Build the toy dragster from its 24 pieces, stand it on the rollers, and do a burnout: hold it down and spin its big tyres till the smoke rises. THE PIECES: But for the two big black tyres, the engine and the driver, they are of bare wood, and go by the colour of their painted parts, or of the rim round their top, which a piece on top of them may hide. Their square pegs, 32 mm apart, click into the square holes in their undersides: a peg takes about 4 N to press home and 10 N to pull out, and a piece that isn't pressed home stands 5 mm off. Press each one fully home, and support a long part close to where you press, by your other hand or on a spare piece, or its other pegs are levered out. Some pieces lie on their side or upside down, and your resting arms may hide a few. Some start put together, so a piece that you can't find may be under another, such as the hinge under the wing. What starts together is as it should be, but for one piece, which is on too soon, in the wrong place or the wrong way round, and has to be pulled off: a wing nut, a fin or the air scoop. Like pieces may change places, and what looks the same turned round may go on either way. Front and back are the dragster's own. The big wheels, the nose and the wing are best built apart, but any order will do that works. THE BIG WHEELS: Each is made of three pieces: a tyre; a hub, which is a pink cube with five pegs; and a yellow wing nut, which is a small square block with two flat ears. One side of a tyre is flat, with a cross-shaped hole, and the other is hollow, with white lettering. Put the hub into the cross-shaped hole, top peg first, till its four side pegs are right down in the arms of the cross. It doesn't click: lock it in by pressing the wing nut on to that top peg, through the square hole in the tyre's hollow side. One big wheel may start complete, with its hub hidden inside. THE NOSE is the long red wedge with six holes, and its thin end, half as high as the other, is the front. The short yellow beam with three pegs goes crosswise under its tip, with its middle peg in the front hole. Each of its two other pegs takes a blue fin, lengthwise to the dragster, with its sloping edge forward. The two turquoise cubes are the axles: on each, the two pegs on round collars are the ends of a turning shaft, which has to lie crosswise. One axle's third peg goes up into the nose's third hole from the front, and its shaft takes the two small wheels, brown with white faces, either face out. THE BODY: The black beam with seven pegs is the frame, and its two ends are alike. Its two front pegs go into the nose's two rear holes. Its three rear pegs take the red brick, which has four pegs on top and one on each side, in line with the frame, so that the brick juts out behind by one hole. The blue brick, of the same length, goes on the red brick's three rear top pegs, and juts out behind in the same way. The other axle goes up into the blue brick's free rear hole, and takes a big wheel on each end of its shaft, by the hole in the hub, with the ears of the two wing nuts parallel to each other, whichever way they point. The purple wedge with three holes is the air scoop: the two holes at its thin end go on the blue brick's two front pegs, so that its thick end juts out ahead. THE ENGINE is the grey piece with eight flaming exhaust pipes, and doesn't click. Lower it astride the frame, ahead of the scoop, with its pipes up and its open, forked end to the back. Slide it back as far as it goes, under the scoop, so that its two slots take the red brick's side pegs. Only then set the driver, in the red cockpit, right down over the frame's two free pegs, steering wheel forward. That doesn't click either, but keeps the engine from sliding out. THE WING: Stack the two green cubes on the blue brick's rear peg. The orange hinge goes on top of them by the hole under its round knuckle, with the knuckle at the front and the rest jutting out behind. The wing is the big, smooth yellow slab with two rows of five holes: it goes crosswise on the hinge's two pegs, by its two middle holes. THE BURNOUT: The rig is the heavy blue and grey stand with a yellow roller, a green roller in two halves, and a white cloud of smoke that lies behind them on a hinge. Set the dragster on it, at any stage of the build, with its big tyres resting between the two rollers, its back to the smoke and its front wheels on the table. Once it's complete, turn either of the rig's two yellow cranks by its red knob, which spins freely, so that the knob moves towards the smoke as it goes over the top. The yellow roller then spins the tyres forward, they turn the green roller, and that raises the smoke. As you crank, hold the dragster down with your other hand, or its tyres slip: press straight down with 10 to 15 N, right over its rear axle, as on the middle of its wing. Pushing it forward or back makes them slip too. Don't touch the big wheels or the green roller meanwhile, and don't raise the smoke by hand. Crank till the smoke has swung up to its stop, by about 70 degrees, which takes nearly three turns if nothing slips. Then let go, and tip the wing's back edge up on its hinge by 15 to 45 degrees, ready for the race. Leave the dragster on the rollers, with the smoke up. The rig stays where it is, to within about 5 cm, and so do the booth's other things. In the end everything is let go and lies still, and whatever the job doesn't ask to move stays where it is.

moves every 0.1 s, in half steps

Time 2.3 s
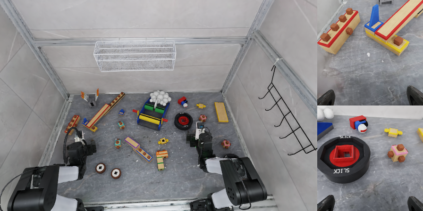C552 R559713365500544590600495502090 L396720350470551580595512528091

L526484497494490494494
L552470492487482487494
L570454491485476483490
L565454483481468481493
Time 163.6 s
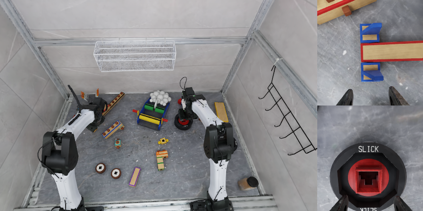C552 R545712387498597522599498516056 L407713372461589522550500586045

R500486506
R498484506
R500484506
R500486506
R498486506
R498486506
R500484506
R500486506
R498486506
R496490506
R494494508506502502500
R492498508506502504500
R492502506
R494502502
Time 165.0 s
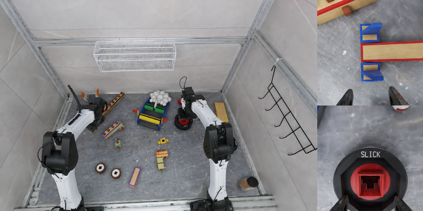C552 R544712388497597525599499515056 L407713372461589522550500586045

R498504496
R498504496
R500504494
R500502494
R500502494
R500502494
R500502494
R500502494
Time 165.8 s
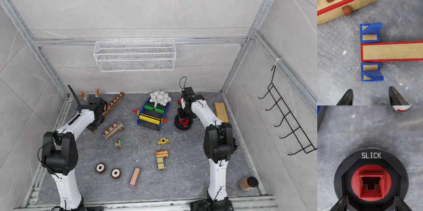C552 R544712388497597525599499515056 L407713372461589522550500586045

R500502494
hold
hold
R500494500
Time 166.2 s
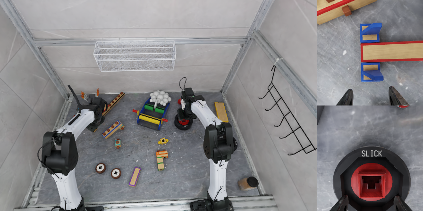C552 R544713388497597524599500515056 L407713372461589522550500586045

R500494500
R500494500
R500494500
R500494500
R500494500
R500492502
R500492502
R500492502
R500492502
R500492502
R500492502
R500492502
R500492502
R500492502
R500492502
R500492502
R500492502
R500492502
R500492502
R502504504
R502514508
R502516508
R502522508
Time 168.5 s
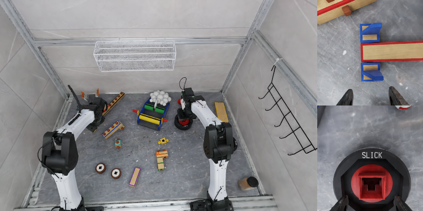C552 R544713388496597526599500515056 L407713372461589522550500586045

R502530506
R502534506
R502540504
R502546502
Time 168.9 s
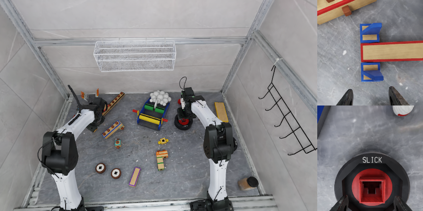C552 R543713390496596528599500515056 L407713372461589522550500586045

R504552500492500498500
R504556498492500498500
R504556494490500498500
R504556494490500498500
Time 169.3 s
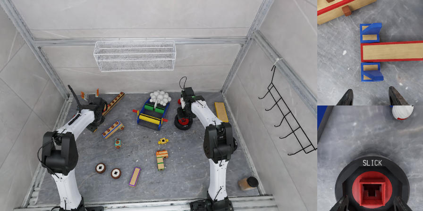C552 R543713391496595529599500515056 L407713372461589522550500586045

R504556492490500498500
R504556492490500498500
R504556492488500497500
R504552492490500498500
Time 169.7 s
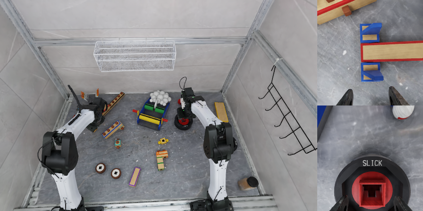C552 R543713391496595530599500515056 L407713372461589522550500586045

R506552492490500498500
R504552492490500498500
R504552492488500497500
R504550492488500497500
R506550492488500497500
R504550492488500497500
R504550492488500497500
R504550492488500497500
R504550492488500497500
R500500500500500500500
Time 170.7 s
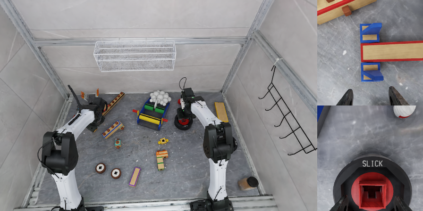C552 R543715391496596528599500515056 L407713372461589522550500586045

R500500500
R500490502
R502490502
R502480494500500500500
R505462480496500498500
R507452472494500498500
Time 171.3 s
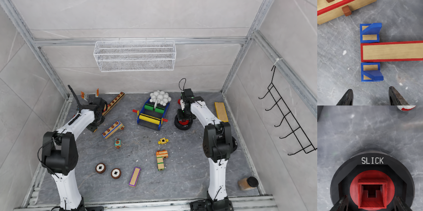C552 R543716389496597525599500515056 L407713372461589522550500586045

R507452480
R505456488
R504458496
R502462500506500500500
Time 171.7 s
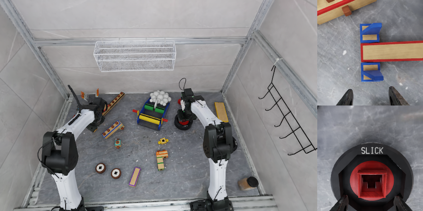C552 R544715387497598522599500515056 L407713372461589522550500586045

R502462502506500500500
R502462504508500500500
R502462506508500500500
R502464504508500500500
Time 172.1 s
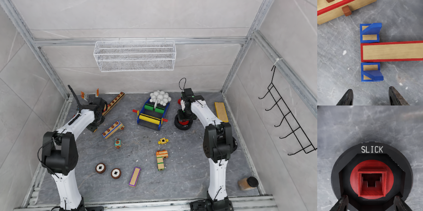C552 R544714386497598521599500515056 L407713372461589522550500586045

R502464504508500500500
R502464506508500500500
R502464506508500500500
R502464506508500500500
R502464504508500500500
R502464504508500500500
R502468504508500500500
R502472504506500500500
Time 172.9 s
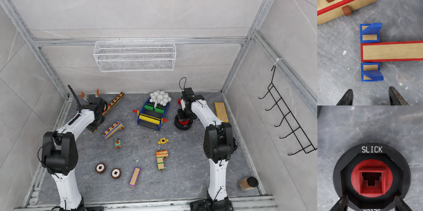C552 R544713387497597522599500515056 L407713372461589522550500586045

R502474504
R500476504
R500476504
R500478502
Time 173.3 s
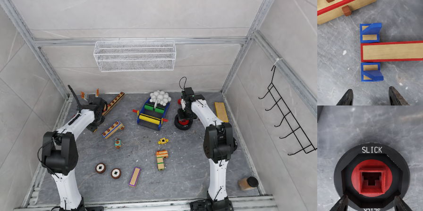C552 R544712387497597523599500515056 L407713372461589522550500586045

R502480502
R502480504
R502480504
R502480504
R502480504
R500480504
R500480502
R500484502
R500486500
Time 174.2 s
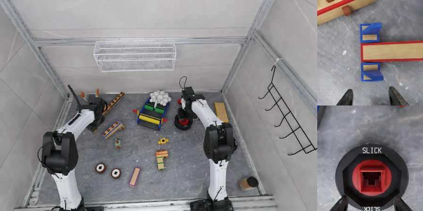C552 R544711387497597523599500515056 L407713372461589522550500586045

R500488500
R500488500
R502488500
R500488500
R500490500
R500494500
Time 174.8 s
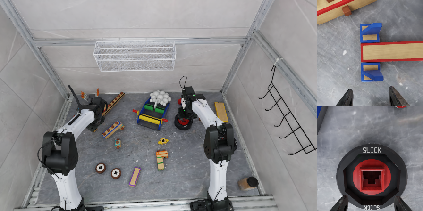C552 R544710387497597524599500515056 L407713372461589522550500586045

R500496500
R500496502
R500496500
R502496500
R502496500
R502496500
R502502502
R502506504
R502510504502500500500
R502512506
R502516506
R502518502
R502518500
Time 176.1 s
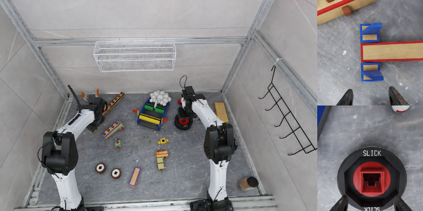C552 R543710388496597526599500515056 L407713372461589522550500586045

R502520498
R502520496
R502520496
R502520496
R502520496
R502520496
R502520496
R502520496
R502520496
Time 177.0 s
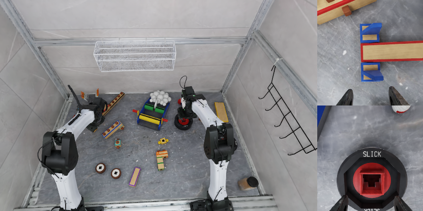C552 R544711388496597526599500515056 L407713372461589522550500586045

R502516496
R502510498
R502508500
R502508500
R502508498
R502508498
R502508498
R502506498
R502506500
R502506500
R502506500
R502506500
R502506500
R502506500
R502506500
R500506498
R500506498
R500516502
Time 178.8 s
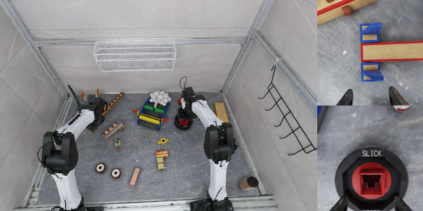C552 R544712388496597526599500515056 L407713372461589522550500586045

R500526504
R500526504
R500532506
R500534506
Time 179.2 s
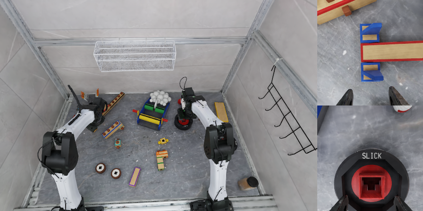C552 R544713389496596527599500515056 L407713372461589522550500586045

R500538506
R500540502
R500538504
R500536502
